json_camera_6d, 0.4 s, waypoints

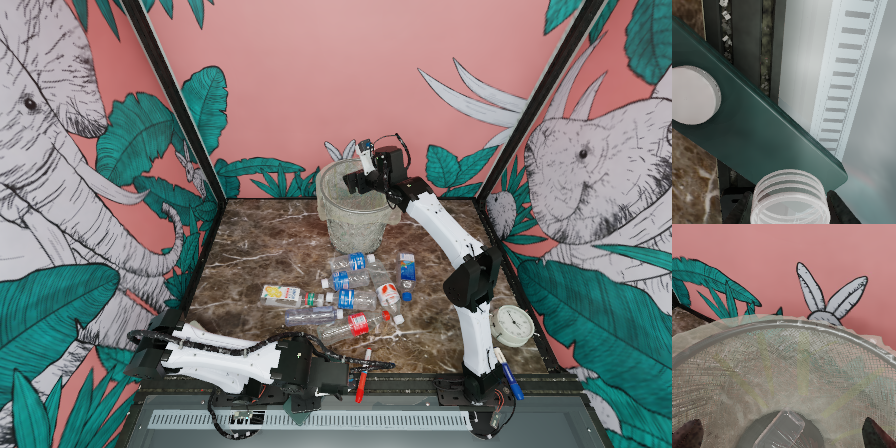R 70 -160 868, -45 -33 83, 87 -37 32, 90. L -66 425 679, 4 69 73, 10 72 -68, 39. Camera 877, 0 -65 -76
{"right": {"position": [0.070, -0.160, 0.868], "rotation": [-0.208, -0.868, -0.451, 0.870, -0.374, 0.320], "gripper": 0.090}, "left": {"position": [-0.066, 0.425, 0.679], "rotation": [0.994, -0.100, 0.045, 0.104, 0.722, -0.685], "gripper": 0.039}}

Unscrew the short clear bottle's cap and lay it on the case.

{"right": {"position": [0.072, -0.155, 0.872], "rotation": [-0.222, -0.873, -0.434, 0.871, -0.377, 0.313], "gripper": 0.091}, "left": {"position": [-0.074, 0.424, 0.690], "rotation": [0.994, -0.076, 0.082, 0.111, 0.746, -0.656], "gripper": 0.000}}
